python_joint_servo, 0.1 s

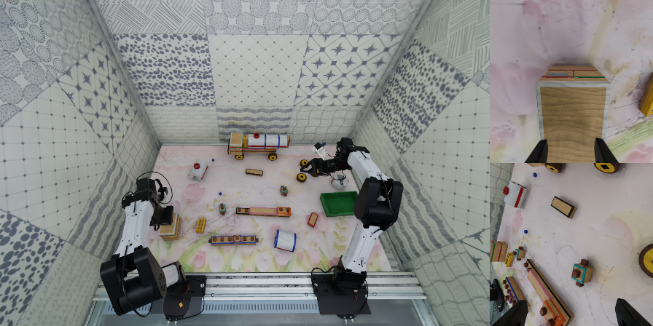R joints -9 117 98 -62 -51 -19, 440 -238 152, 23 75 -62, 34 -65 -67, 74. L joints 20 71 53 -62 1 15, 218 380 109, 15 2 -99, 7 -100 -1, 40. Camera -112 59 894, 63 -1 -78, -1 -100 0
right.servo_j([-0.159, 2.038, 1.709, -1.076, -0.898, -0.336])
right.gripper.move(0.074)
left.servo_j([0.353, 1.244, 0.933, -1.090, 0.011, 0.268])
left.gripper.move(0.040)

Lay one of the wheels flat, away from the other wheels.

right.servo_j([-0.178, 2.134, 1.841, -1.154, -0.750, -0.420])
